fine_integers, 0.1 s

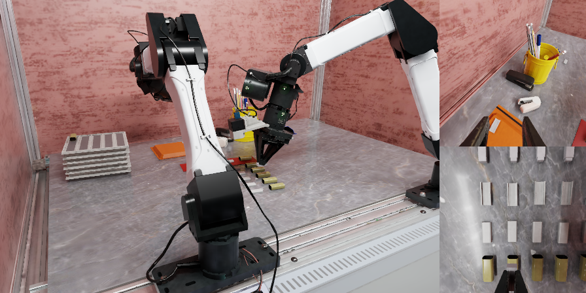R 253 55 68, 4 28 -96, 99 -16 0, 9. L 580 137 185, 50 -77 -39, -84 -54 0, 37. Camera -370 485 360, 85 -42 -32, -44 -90 0
25288,5509,6830,-22421,-18987,-3160,854,58030,13676,18542,19806,-10850,13084,3671

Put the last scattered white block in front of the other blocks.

23789,9261,5646,-22780,-18917,-2927,276,58027,13675,18559,19804,-10852,13087,3814
